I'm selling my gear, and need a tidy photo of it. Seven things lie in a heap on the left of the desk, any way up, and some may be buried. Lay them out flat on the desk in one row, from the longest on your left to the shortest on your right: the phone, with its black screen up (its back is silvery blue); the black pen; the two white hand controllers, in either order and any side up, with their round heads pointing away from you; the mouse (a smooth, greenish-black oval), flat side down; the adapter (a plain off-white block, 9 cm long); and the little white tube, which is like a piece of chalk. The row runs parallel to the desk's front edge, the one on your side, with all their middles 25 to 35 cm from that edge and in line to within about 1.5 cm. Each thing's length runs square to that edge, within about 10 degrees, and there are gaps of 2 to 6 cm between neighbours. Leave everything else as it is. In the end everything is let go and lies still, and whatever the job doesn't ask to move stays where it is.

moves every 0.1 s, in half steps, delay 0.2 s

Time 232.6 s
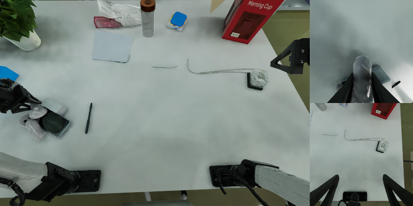C566 R587561309499586551600498505094 L366630304517598512573479565037

L508422489
L510438489
L507450491
L503452494503500505490
L498452498505500507490
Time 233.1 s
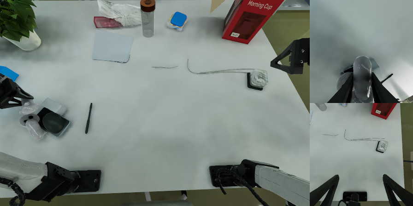C566 R587561309499586551600498505094 L366621304519598510573479565037

L498452500507500507490
L498456502507500507490
L498466500505500507490
L498484500
hold
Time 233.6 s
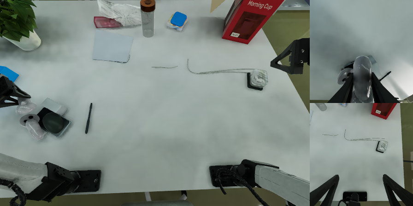C566 R587561309499586551600498505094 L366615304517598513573479565037

L498508500
L498508500
L498506500
L498506500
L498506500
L498506500
L498506500
L498506502
L500506502
L521506511494486501490
L542508520488472502490
L563508529483460504490
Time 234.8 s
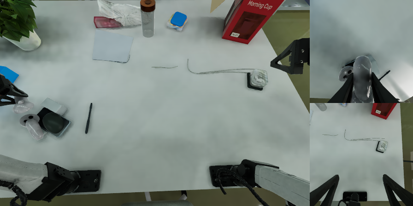C566 R587561309499586551600498505094 L366615304516598512573480565037

L573508528483450506490
L569506524483442510490
L563502523484438514490
L559494524488436516490
L559494524487434518490
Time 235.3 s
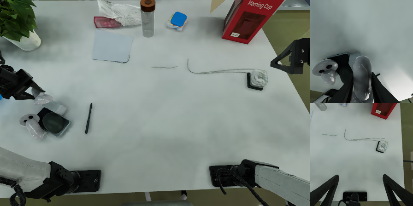C566 R587561309499586551600498505094 L382617311512599502556491583037

L559494524489434519490
L559494524487434520490
L554500521487434520490
L548506521487434520490
L541524514483432520490
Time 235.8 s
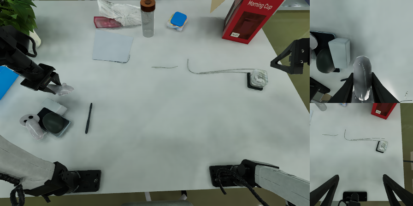C566 R587561309499586551600498505094 L396617318504600497529502596037

L536540505479432519490
L530554500482446516490
L523558497486462514490
L515556496490474511490
L503558494493484509490
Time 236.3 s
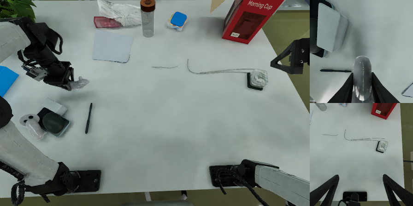C566 R587561309499586551600498505094 L407621323496599490494510599037

L497562494493490507490
L493560491493494505490
L493554493495496505490
L495548493495498505490
L495546493495500505490
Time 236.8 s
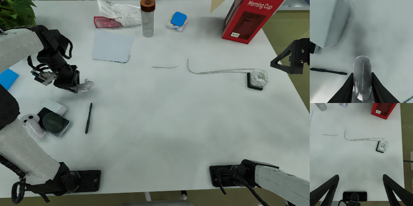C566 R587561309499586551600498505094 L409627323495599489487511599037

L495546491495500503490
L495548489494500503490
L495542489494500503490
L495536489494500503490
L496532487494500503490
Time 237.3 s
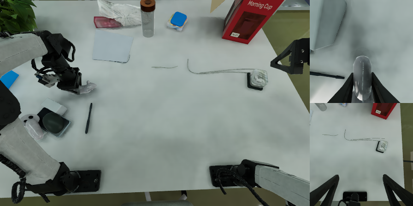C566 R587561309499586551600498505094 L409631323494599490486510599037

L494530485494500503490
L496528485492500503490
L496526485492500503490
L495522489494500503490
L495514491
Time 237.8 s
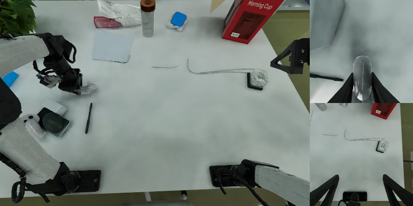C566 R587561309499586551600498505094 L409633323494599489486511598037

L497506495
hold
hold
L498500500500500502524
L498500500500500502524
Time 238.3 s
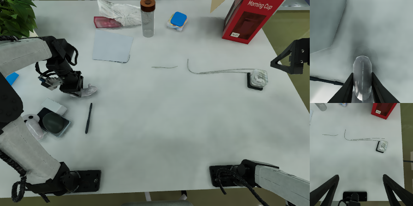C566 R587561309499586551600498505094 L409635322493599487486512598037

L500500500500500500518
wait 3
L504478503
L505454505
L509432507
L511412508502500498500
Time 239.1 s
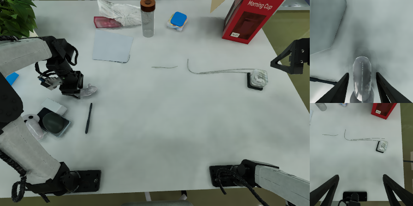C566 R587561309499586551600498505094 L408635322492599487486512598059

L518408498514500490500
L524406485525500481500
L522418485521544479500
L517436492515590480500
L512462504508628485500
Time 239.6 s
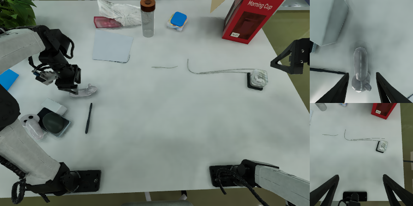C566 R587561309499586551600498505094 L411623322495600494490506599059

L508480501504646488500
L506480501503656490500
L506480501503662490500
L506480501503664490500
L506478503503666490500
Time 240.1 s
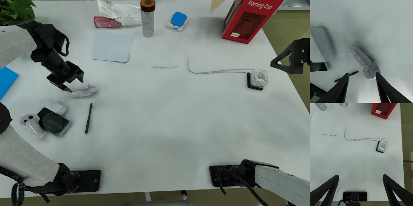C566 R587561309499586551600498505094 L412621323497600496557505582059

L504478503503666490500
L504478503503668490500
L504478503503668490500
L504478501503668490500
L502478502503666490500
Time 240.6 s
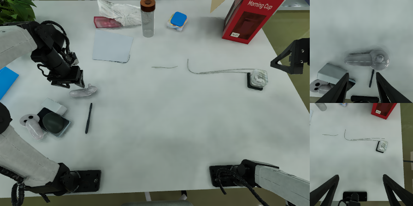C566 R587561309499586551600498505094 L412621323497600496599502489059

L502478502503666490500
L502478502503666490500
L502478502503666490500
L502478502505622493500
L502478502505578493500
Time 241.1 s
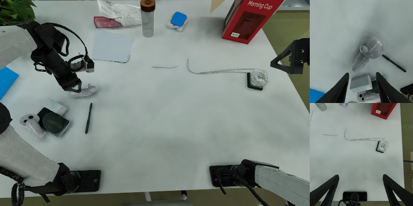C566 R587561309499586551600498505094 L412621323497600495547497412059

L502478502505542493500
L502478502507522493500
L502478502507512493500
L502478502507508493500
L502480502507504493500
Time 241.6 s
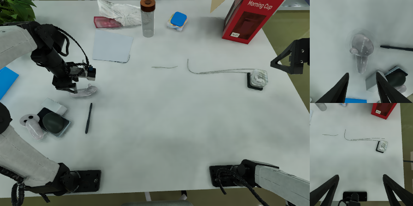C566 R587561309499586551600498505094 L412621323497600495517496402059

L504480503507502495500
L504482501505500495500
L506490501
L504496501
L502500498
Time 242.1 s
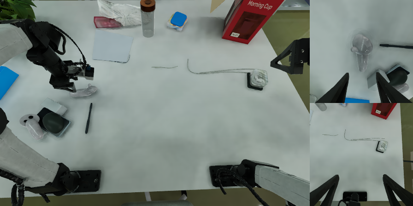C566 R587561309499586551600498505094 L412618323499600499514499401059

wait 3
L492520499
L486540500
L486560500
L490574501
L495576505
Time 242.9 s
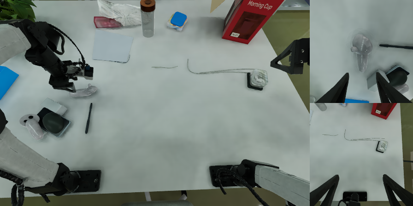C566 R587561309499586551600498505094 L411619322500600498515498401059

L497570510
L496560512
L497558510
L497558508
L497560504
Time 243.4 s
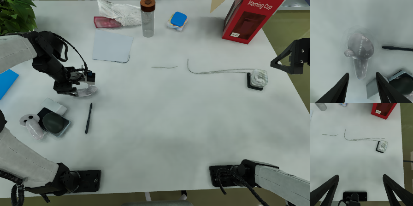C566 R587561309499586551600498505094 L411626322500600499516499401059

L498560502
L498560502
L498560502
L498556500
L498548500
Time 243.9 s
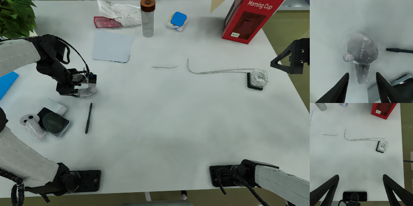C566 R587561309499586551600498505094 L410630322500600500516500401059

L498542500
L498540500
L498540500
L498540498
L500536498
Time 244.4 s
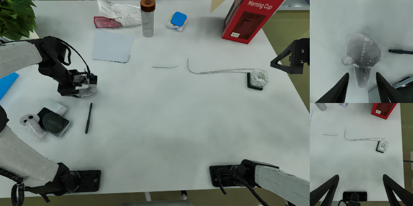C566 R587561309499586551600498505094 L410632322500600500516500401059

L500520498
L500506502
hold
hold
hold
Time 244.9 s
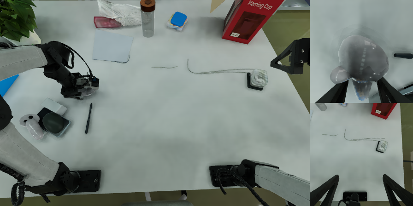C566 R587561309499586551600498505094 L410636322500600498515498401059

hold
L500498498500500502462
L500498498500500502462
L500498500500500502480
L500498500500500502486
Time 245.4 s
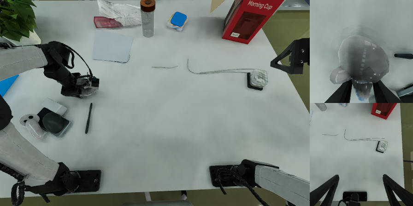C566 R587561309499586551600498505094 L410637322500600498515498401039

L500498500500500502486
L500498500500500502486
L498480500
L498462500
L498432500
L498404500
L495392505
L496392501
L499414494
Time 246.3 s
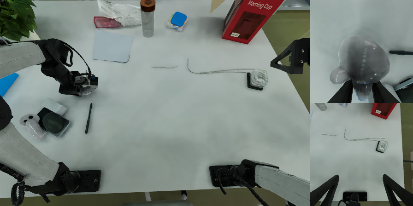C566 R587561309499586551600498505094 L410631323500600497515497401037

L499434492
L499450492
L498456498
L498456502506500503490
L497456504508500503490
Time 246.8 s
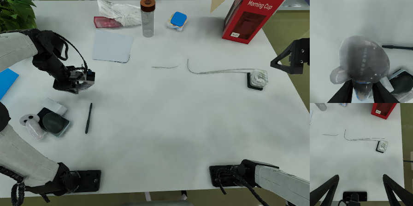C566 R587561309499586551600498505094 L410626322501600495515495401037

L497460504508498501490
L497470504
L498486502
hold
L502508498
